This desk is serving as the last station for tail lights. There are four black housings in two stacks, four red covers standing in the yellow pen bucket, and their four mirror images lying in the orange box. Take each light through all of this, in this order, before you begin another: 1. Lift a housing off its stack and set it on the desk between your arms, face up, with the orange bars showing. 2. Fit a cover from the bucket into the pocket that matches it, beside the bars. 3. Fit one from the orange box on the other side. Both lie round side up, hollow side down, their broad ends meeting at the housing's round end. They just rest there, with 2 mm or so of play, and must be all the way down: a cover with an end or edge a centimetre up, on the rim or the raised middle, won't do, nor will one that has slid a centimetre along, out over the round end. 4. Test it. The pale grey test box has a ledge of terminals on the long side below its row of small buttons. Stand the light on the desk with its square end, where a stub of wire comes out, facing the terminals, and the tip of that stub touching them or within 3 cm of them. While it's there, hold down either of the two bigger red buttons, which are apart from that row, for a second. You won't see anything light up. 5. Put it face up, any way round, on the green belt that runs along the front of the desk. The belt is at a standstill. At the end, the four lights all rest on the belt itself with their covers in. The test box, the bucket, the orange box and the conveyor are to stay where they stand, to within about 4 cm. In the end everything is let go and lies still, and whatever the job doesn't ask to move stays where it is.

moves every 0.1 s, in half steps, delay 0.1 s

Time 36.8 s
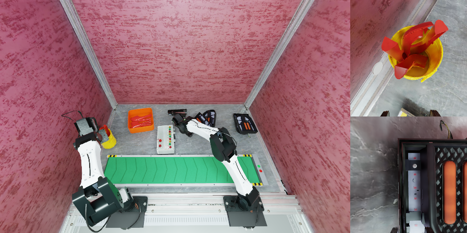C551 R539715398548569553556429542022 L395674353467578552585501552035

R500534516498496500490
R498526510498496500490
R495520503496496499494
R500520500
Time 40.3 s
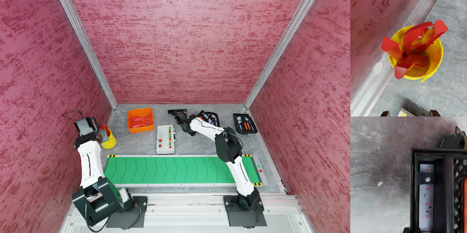C551 R542707395548570553555429545004 L395674353467578552585501552035

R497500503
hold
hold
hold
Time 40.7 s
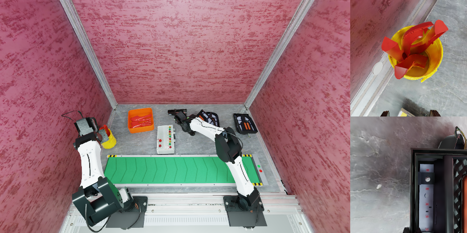C551 R541706396548570554555429544004 L395674353467578552585501552035

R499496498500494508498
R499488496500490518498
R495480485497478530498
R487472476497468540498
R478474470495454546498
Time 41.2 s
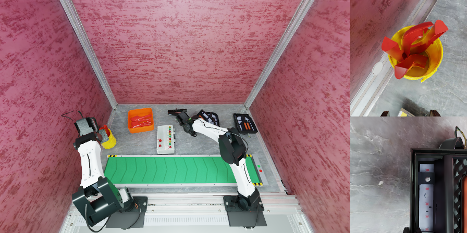C551 R541704393540572557556432547004 L395674353467578552585501552035

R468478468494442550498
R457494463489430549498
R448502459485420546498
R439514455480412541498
